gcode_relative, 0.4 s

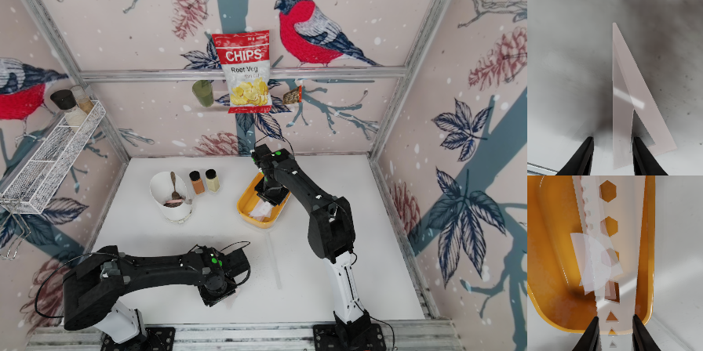R 407 -88 115, 12 7 -99, -57 -81 -13, 30. L 121 75 15, 0 -1 -100, 49 -87 1, 35. Camera -130 -65 892, 65 0 -76, -1 -100 -1

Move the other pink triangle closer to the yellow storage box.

T1 G91 G1 X19.3 Y13.3 Z-51.8 A-2.3 B3.6 C1.9 S0.0
T2 G91 G1 X0.1 Y0.4 Z-0.9 A0.3 B-0.1 C0.0 S20.0
